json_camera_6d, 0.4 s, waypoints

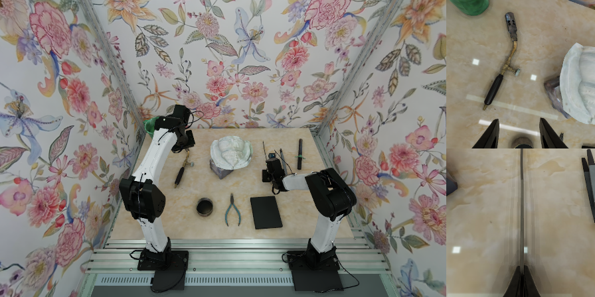R 253 134 1036, 2 -7 100, 100 -2 -3, 2. L -175 -13 856, -3 26 97, 96 -27 10, 40. Camera 901, 0 -64 -77
{"right": {"position": [0.253, 0.134, 1.036], "rotation": [-0.017, -0.997, -0.072, 1.000, -0.016, -0.026], "gripper": 0.002}, "left": {"position": [-0.175, -0.013, 0.856], "rotation": [-0.291, -0.927, 0.238, 0.956, -0.274, 0.103], "gripper": 0.040}}

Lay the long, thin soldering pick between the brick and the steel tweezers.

{"right": {"position": [0.247, 0.138, 1.036], "rotation": [-0.006, -0.997, -0.080, 1.000, -0.006, -0.001], "gripper": 0.000}, "left": {"position": [-0.175, -0.014, 0.855], "rotation": [-0.292, -0.927, 0.235, 0.956, -0.275, 0.103], "gripper": 0.040}}
